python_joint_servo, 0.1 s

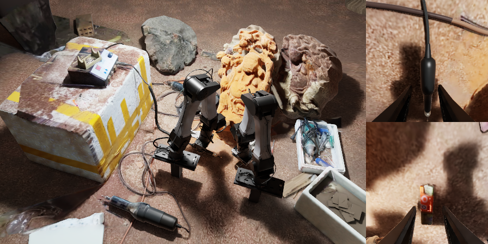R joints 37 112 22 5 10 66, 175 -101 23, 18 -9 -98, -49 -87 -1, 50. L joints -31 109 26 -9 -9 -113, 173 125 35, 5 16 -99, 99 -14 2, 51. Camera -767 -130 1309, 63 24 -74, 35 -94 0
right.servo_j([0.647, 1.951, 0.376, 0.091, 0.181, 1.150])
right.gripper.move(0.050)
left.servo_j([-0.537, 1.902, 0.450, -0.159, -0.156, -1.977])
left.gripper.move(0.051)

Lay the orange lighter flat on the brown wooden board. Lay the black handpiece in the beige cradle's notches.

right.servo_j([0.639, 1.992, 0.402, 0.099, 0.179, 1.159])
left.servo_j([-0.530, 1.966, 0.486, -0.155, -0.155, -1.967])
left.gripper.move(0.052)
